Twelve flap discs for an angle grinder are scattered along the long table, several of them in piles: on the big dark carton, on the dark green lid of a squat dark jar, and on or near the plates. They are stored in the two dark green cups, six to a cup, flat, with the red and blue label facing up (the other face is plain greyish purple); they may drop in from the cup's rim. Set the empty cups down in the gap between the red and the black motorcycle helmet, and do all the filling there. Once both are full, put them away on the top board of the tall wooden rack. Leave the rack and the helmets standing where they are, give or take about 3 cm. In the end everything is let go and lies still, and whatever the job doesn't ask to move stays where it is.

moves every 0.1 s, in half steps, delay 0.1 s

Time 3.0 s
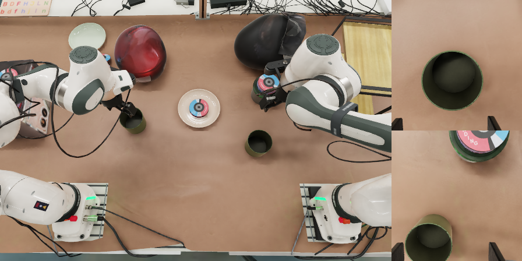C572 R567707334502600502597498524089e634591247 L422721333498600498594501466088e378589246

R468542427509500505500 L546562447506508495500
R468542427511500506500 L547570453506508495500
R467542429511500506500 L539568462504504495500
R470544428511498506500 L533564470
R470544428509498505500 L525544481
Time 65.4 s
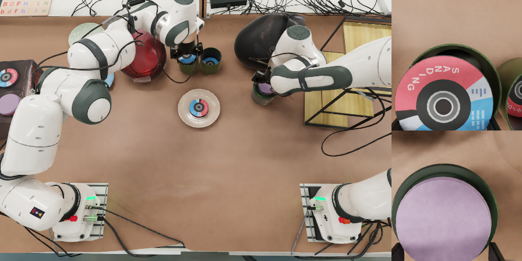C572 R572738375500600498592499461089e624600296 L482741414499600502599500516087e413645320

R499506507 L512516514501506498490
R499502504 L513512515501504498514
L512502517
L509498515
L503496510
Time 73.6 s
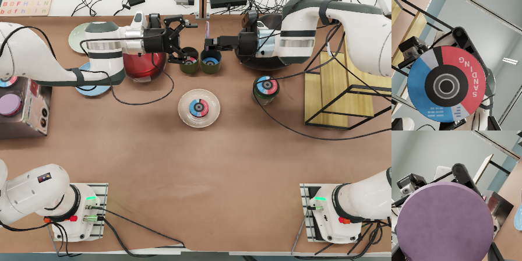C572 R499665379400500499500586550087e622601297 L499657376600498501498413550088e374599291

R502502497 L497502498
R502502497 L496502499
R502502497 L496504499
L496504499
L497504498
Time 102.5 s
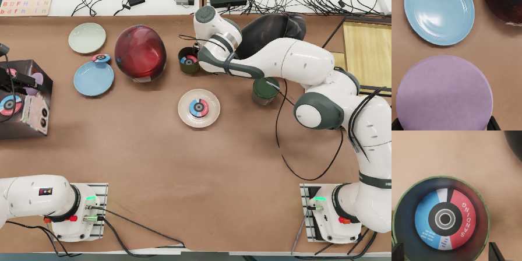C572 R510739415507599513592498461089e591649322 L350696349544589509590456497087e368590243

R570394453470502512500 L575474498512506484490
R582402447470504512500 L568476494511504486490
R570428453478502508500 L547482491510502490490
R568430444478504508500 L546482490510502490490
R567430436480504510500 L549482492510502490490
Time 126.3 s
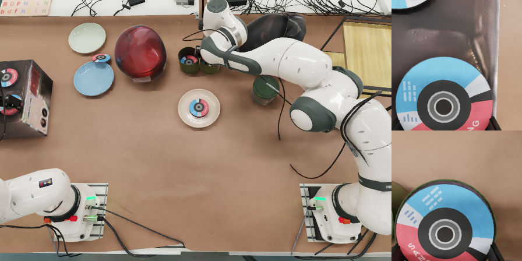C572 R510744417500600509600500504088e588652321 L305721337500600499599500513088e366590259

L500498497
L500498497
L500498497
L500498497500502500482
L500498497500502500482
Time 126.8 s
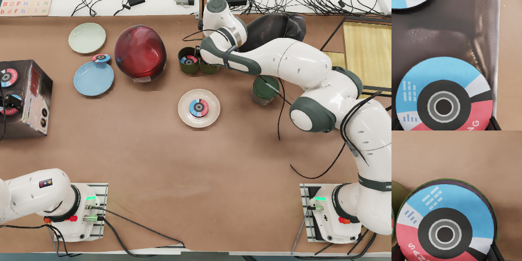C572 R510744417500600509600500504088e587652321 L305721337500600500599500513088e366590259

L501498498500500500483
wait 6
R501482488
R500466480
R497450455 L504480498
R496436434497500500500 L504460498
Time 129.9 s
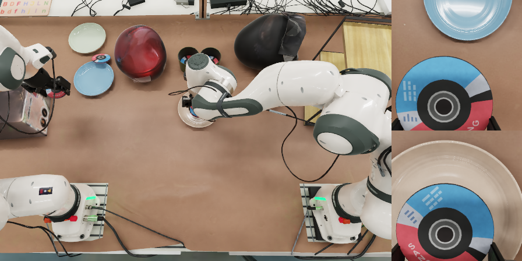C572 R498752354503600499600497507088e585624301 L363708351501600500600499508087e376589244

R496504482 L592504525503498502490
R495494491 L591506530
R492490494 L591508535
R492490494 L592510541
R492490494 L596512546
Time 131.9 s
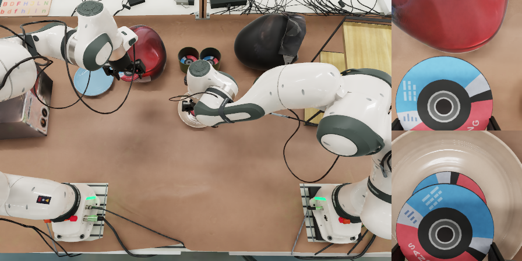C572 R498751352501600500600499506088e586623300 L430711373503600502600497506087e384593273

L587516555499498507490
L587518555499498507490
L587520557499498507490
L587522557499498507490
L586530556499498507490
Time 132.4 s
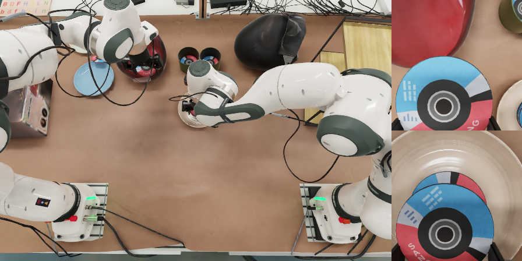C572 R498751352501600500600499506088e586623300 L446712380503600503600497505087e388597285

L586538559499498507490
L583542557
L581548558
L580550560
L577552560501498506490
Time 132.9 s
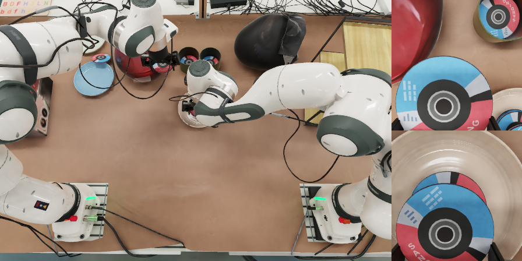C572 R498751352501600500600499506088e586623300 L463719387502600502600498504087e395607298

L577554560
L576554562
L572552561502496504490
L551540552504496505490
L539538551504496505490
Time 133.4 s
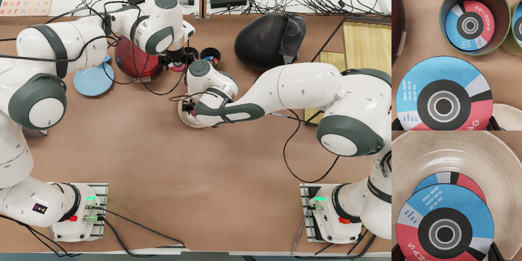C572 R498751352501600500600499506088e586623300 L476726393503600502600497503087e401616307

L532534547502496507490
L527530546502496507490
L525528542504496505490
L519524538504496505490
L511524534505494506490
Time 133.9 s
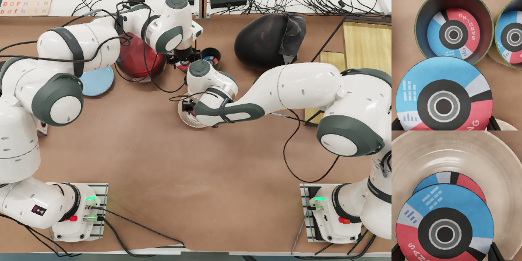C572 R498751352501600500600499506088e586623300 L482731398503600501600497502087e406624311

L505522532504494508490
L504522531504494508490
L504522531504494505490
L505522532504494505490
L504522531504496505490
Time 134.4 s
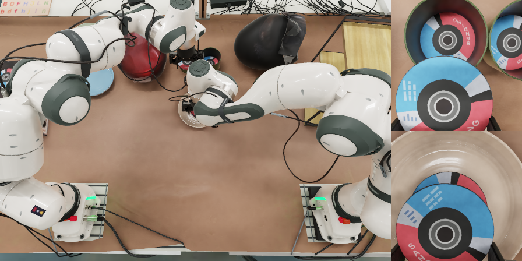C572 R497752352501600500600499506088e586623300 L484733400503600501600497502087e407628313

L499518527504496505490
L497514523504496505490
L497512520504496508490
L495508519504496508490
L495508519505496506490
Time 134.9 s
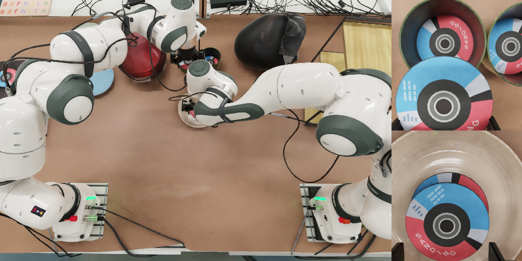C572 R497751352501600500600499506089e586623300 L484734401502600502600498502087e408630314

L498508516502496504490
L497508510
L498506506
hold
hold
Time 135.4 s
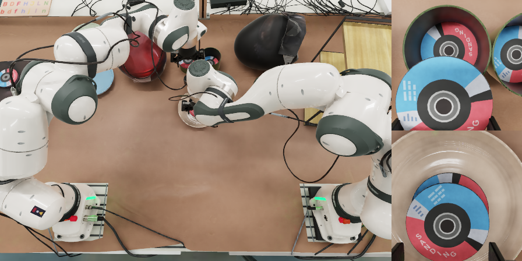C572 R497751352501600500600499506089e586623300 L483735404500600503600500504087e409632315

L501496496
L501496496
L501496496
L501496496
L500496497
L500496497
L498496496
L498498496
L497498498
L497498498
L497498498
L497498498
L497498498
L497498498
L497498498
L497498498
hold
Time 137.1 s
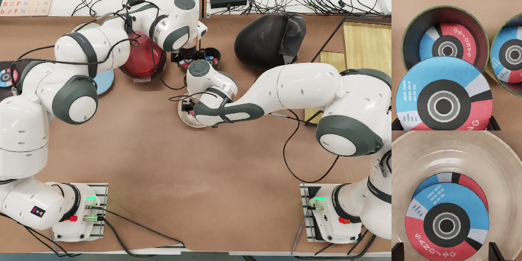C572 R497752352501600500600499506089e585623300 L484735404500600503600500504087e409633315

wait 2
L498502496
R501504488 L500506520
R502508478 L500508543
R502512478 L501512564
R501514483 L505520582
R499518492 L510532579
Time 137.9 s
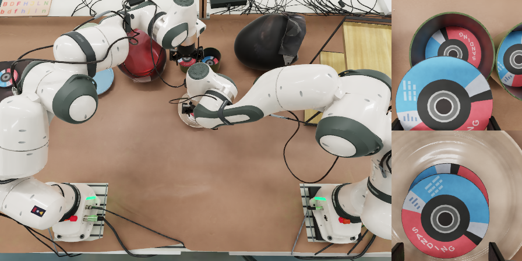C572 R498753349502600499600498506089e585623300 L482733407499600502600501506087e409635317

R497524500 L513542571
R496522505 L517544553503506500490
R495520509 L517542541503506500490
R492514514 L518534529504506501490
R491510518 L517528521504508501490
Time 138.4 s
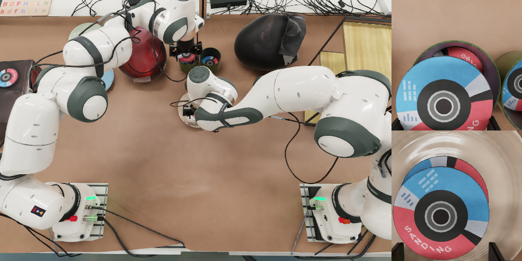C572 R499756349502600499600498506089e585624300 L481739414500600501600500508087e411645320

R490506520 L517524518504508501490
R486506522 L515522519504508501490
R485506519 L514520521504508501490
R485508519 L514520521504508501490
R485508516 L514518521504508501490
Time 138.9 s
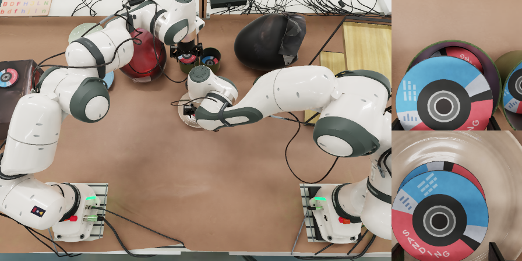C572 R499757350502600499600498506089e584624300 L482740414500600501600500508087e411646320

R486506515 L512518520504508501490
R486506515 L512516520504508501490
R486506515 L512512520506506499490
R487506513 L511500521506502499514
R491504508 L510498520
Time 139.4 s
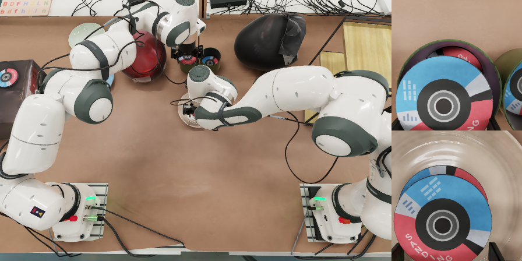C572 R498757351502600500600498505089e584625300 L483743414499600501600501504087e413649321

R496502505 L507498518
L505498516
L500496513
R498496496 L498496509
R499498494 L498496503
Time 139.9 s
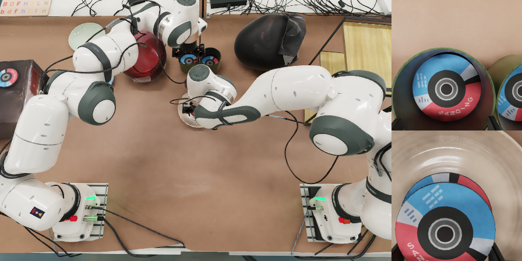C572 R497758352501600500600499506089e584626301 L484743416499600503600500504088e414651321

R499498494 L499496502
L498496499
L500496497
L500496497
R503498500498500499482 L499480489
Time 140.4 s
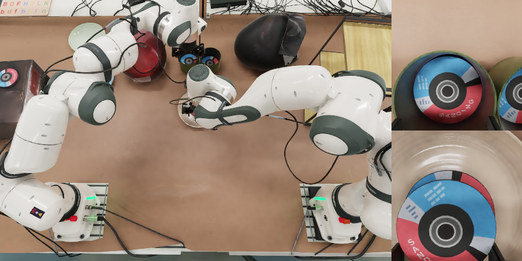C572 R497758352501600500600499506089e584626301 L483743417499600503600501505088e413650321

R503498500498500499482 L496462482
R503498500498500499482 L486436472
R503498500498500499486 L472414461
R501498498498500499486 L464408452
R501488498498500499486 L446406448
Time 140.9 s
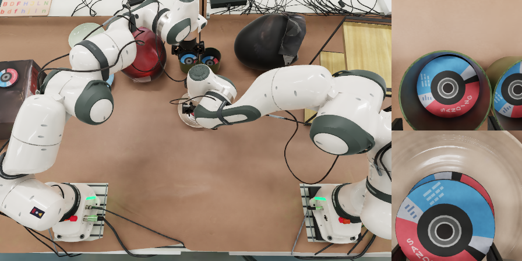C572 R497758352501600500600499506086e584626301 L483735416499600505600501504088e412644319

R503478500 L436410445
R503466500 L431414442495498496500
R503466500 L446436446494498495500
R509438512500500500490 L433428436494500495500
R516410522503498500490 L418418429492500494500
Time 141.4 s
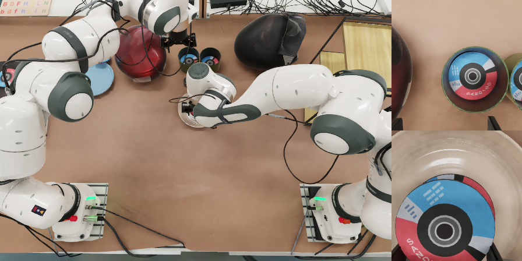C572 R496754354500600500600500507086e585625302 L470720413497600505600503505088e404627314

R526406545 L411422426493500492500
R533412561506498499490 L405428424495500494500
R537434569 L405446424496500495500
R538454572504496498490 L407462421496500495500
R536470574 L410476420496500495500
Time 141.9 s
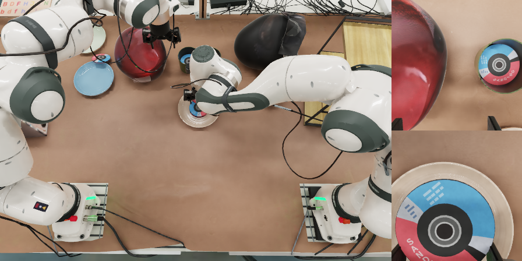C572 R501742366499600503600500509086e590621303 L453709407498600504600502505088e395613306

R532474576504496498490 L412484421496500495500
R530476579506498499490 L410490423496500495500
R526478581506498499490 L409492425
R525480582507498498490 L408494426
R522484583505496496490 L407494428
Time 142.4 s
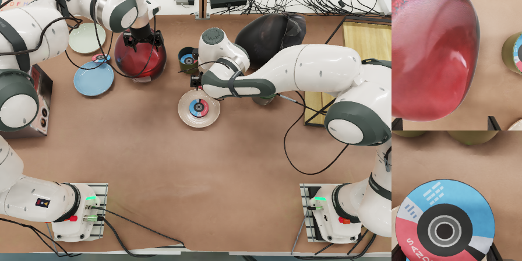C572 R507737379499600505599501510086e592622306 L438708402498600503600502505088e388605298

R521486584505496496490 L406494429
R519488586504496498490 L404494431
R517494589506496499490 L406494432
R516498591506496499490 L406494432
R510508579504498498490 L407494433
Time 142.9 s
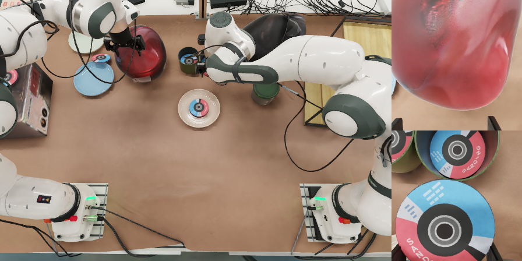C572 R513734396498600508599501513086e594626311 L418708395498600502600502504088e382598289

R505516569 L407494433
R496516545 L409494435498498496500
R492512527 L411494436
R490506513 L411496439
R492500507 L413496440
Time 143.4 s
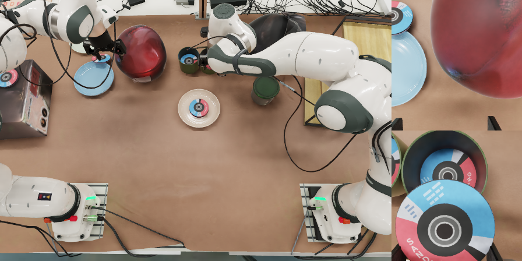C572 R514737403498600508599501512086e593630314 L400708390498600500600502505088e379595282

R494498505 L413496440
R495496504 L413496440502498494500
R495500504 L413496440502498494500
R496502502 L413496443502498494500
R498504503 L416498442
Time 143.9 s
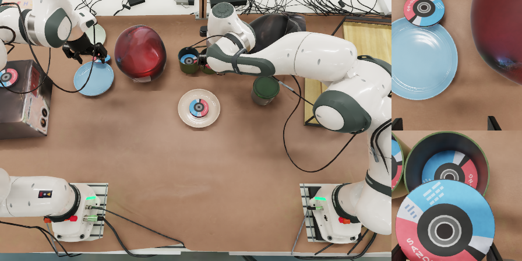C572 R513736403499600508599500513086e593631314 L381708386498600500600502505088e376593277

L418498446
L418498446
L419498448
L421498449504496495500
L422498450504496495500
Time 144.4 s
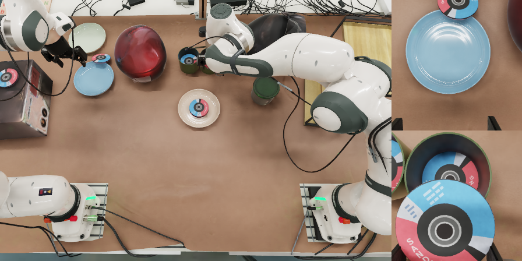C572 R513737403499600509599500513086e592632314 L362708382498600500600502505088e373592274

L424498451
L424498451
L423498453
L424498454
L423498456
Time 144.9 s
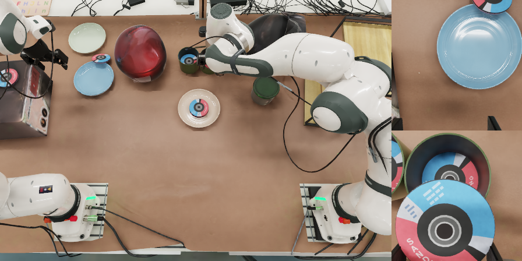C572 R513736403499600509599500513086e592632314 L346708378498600500600502506088e371592272

L422498457
L425500460501500496500
L424500464
L423500468
L422500473
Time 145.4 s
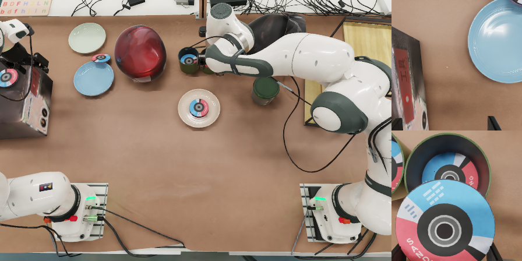C572 R513736403499600509599500513086e592632314 L327707373499600500600501506088e367592272

L419502478
L418506482
L418508485
L417512489
L416512491
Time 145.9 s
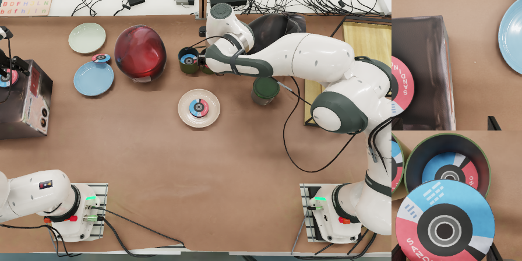C572 R513736403499600509599500513086e592632314 L310706370498600501600502506088e365592273

L422512493499498494500
L448510495499498494500
L462516496498498493500
L474520498499498492500
L477520497499498492500
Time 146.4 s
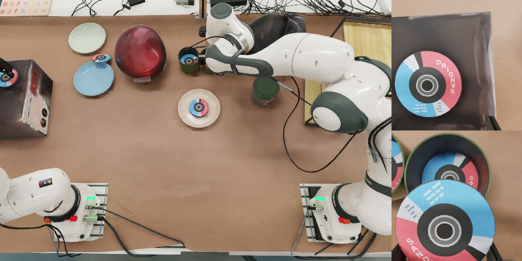C572 R513736403499600509599500513086e592632314 L296708369497600500600503506088e360594278

L478520496499498492500
L486516495501498493500
L495518496502498491500
L500518497502498491500
L501520498502498491500
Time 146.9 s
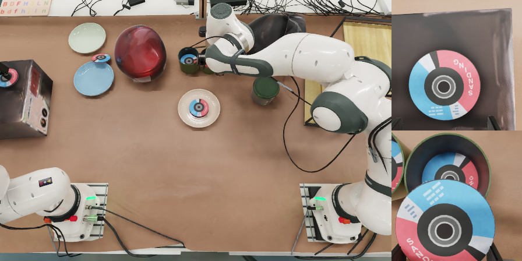C572 R513736403499600509599500513086e592632314 L292710368497600499600503506088e359595280

L500522500502498494500
L500522500502498494500
L499522502502498494500
L502518501505498494500
L503512502505498494500
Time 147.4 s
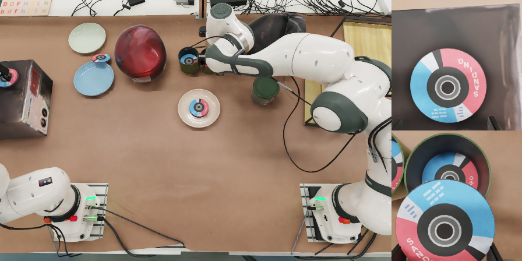C572 R513736403499600509599500513086e592632314 L290713367498600498600502506088e358596282

L506510502505498494500
L509506502504498495500
L509506502504498495500
L509506502504498495500
L507506501504498495500
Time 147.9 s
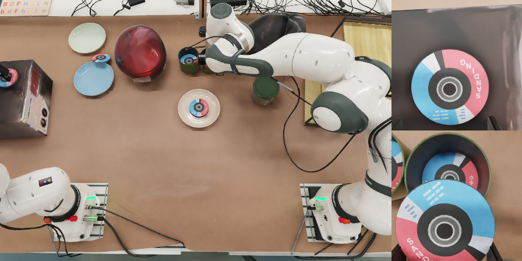C572 R513736403499600509599500513086e592632314 L290713368499600499600501507088e357597282

L506506499
L505506496
L507504498
L507502498
L507502498
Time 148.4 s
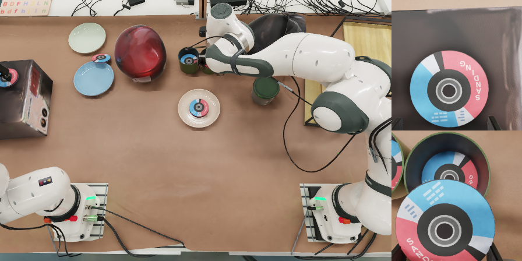C572 R513736403499600509599500513086e592631314 L290714368500600500600500507088e357597282

L505500496
L504500498
L502498497
L501496498
L501496498
L501496498
L501496498
L501496498
L501496498
L501496498
L501496498
L501496498
L501496498
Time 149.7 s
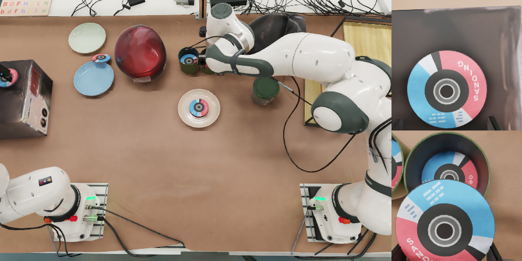C572 R513736403499600509599500513086e592631314 L291714368500600500600500507088e357597282

hold
hold
L502500497
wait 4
R496502525 L501518496
R493504548503500500490 L503538490
R490508565 L502544491
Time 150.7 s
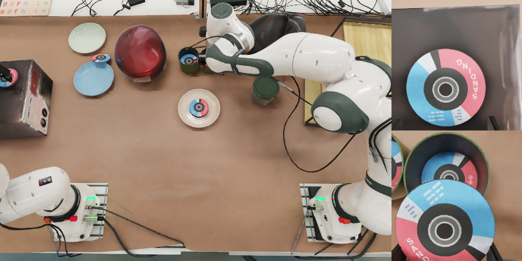C572 R513736404499600509599500512085e592633315 L291715367500600500600500507088e357596282

R486518577 L498546496
R482532572 L495536504
R479542562 L491528511
R480544545 L490522520
R483542532500494500490 L489520524
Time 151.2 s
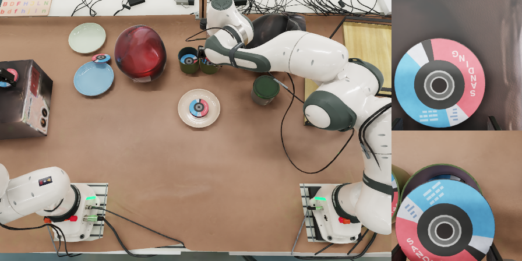C572 R512738414499600510599500510085e591641319 L293719365500600500600500508088e357596282

R487534520500494500490 L488520529
R489528514501494498490 L487518530
R490524513501494498490 L485518529
R490522510501494498490 L484518528
R490520513501494498490 L482518527
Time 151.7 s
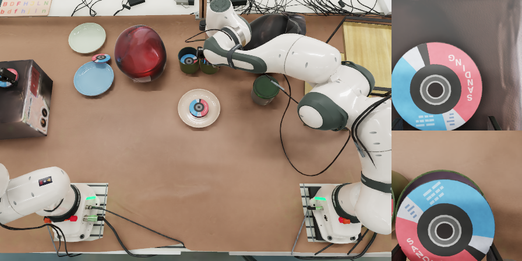C572 R512741415499600509599500510085e590645320 L293720366501600500600499507088e357597283

R489520511501494498490 L482516524
R489520511501494498490 L482516524
R489518511501494498490 L482514524
R490518510501494498490 L482514524
R490516510501494498490 L484514521
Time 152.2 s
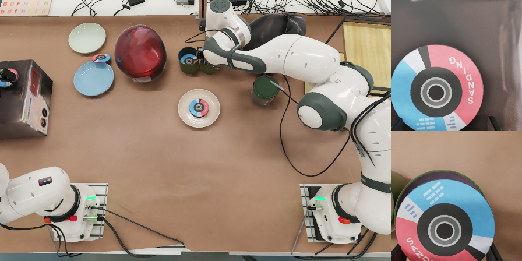C572 R512742415499600509599500511085e589646320 L292721368500600500600500507088e356598284

R490516510501494498514 L488512516
R490512510 L494508508
R489504511
R491498511 L501496498
R495496509 L502496497
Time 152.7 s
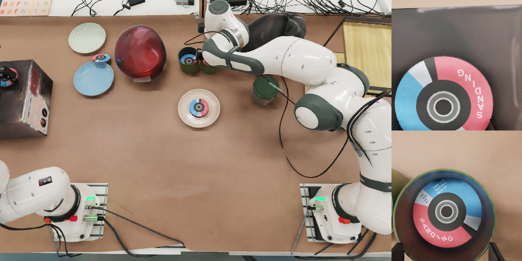C572 R511744415499600509599500513089e589648321 L290722370500600500600500507088e355599287

R499494507 L502496497
R499496504 L502496497
R502496501 L502496497
R500496500 L502496497
R500496497 L502496497
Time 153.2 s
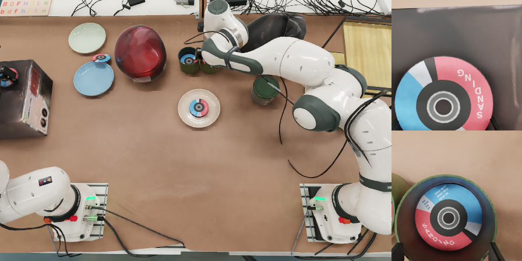C572 R511744416500599510599499513089e588650321 L290722370500600500600500507088e355599287

L502496497
L502496497500502500482
L502496497500502500482
L502496497500502500482
L504496495
L504498495
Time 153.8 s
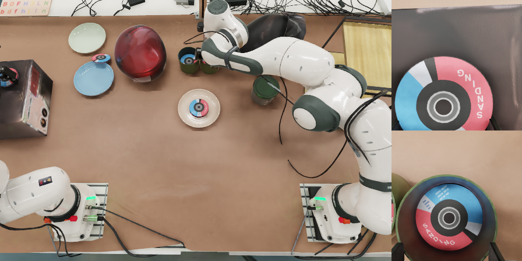C572 R511743416499599510599499513089e588647320 L291722370500600500600500506088e355599286

L504498495
L504498495
L504498495
L504498495
R501482488 L504498495
R502466478 L504498495
R500452454497500500500 L505480496
R500444429494502501500 L505462496
R496460414493504499500 L521440499
R494478404493506499500 L536424500
R495494415494506501500 L539428502
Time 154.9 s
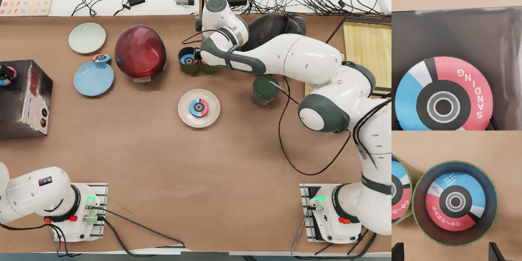C572 R509736408501600509599498514089e589640317 L293716369501600501600499506088e357597283

R492510413496508502500 L557444501
R489516410496508505500 L570462498
R485520405496508505500 L584482497496496505490
R484518399496508505500 L589492496496496505490
R483514398496508505500 L589498496495496506490
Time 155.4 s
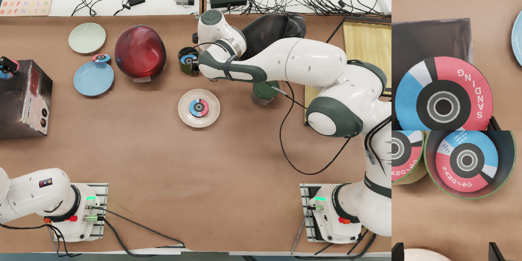C572 R506739393502600506599498513089e589632311 L307708371504600502600496504087e362593276

R483512398496508505500 L586498496497496508490
R483512398496508505500 L582496498498496509490
R484512399496508505500 L581496500498496509490
R484512399496508505500 L580496504500496510490
R484512399496508505500 L579496506500496510490
